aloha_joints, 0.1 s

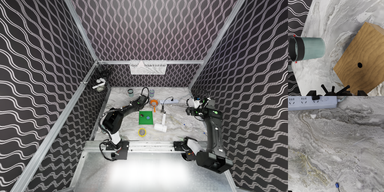R joints -18 57 64 -64 -11 -16, 241 -351 228, 57 0 -82, 0 -100 0, 93. L joints -35 101 67 -18 -34 34, 413 127 125, 75 17 -64, -52 -46 -72, 45. Camera -126 58 887, 63 1 -78, 1 -100 -1
[-0.606, 1.761, 1.174, -0.317, -0.600, 0.601, 0.48, -0.321, 0.993, 1.115, -1.111, -0.192, -0.271, 1.00]

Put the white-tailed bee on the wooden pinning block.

[-0.606, 1.854, 1.308, -0.516, -0.639, 0.778, 0.48, -0.321, 0.993, 1.115, -1.111, -0.192, -0.271, 1.00]
